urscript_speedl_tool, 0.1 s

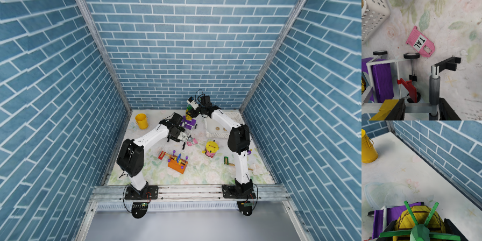R 81 674 682, -64 57 52, 63 0 78, 60. L 11 723 470, 36 88 30, -43 44 -79, 44. Camera 864, 1 76 65, 100 -1 0

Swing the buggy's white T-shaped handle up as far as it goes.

speedl(in_tool([0.002, 0.003, 0.001, 0.00, 0.00, 0.00]), a=5) # right
rq_move(121) # right
speedl(in_tool([0.008, -0.006, -0.002, 0.00, 0.01, 0.04]), a=5) # left
rq_move(136) # left
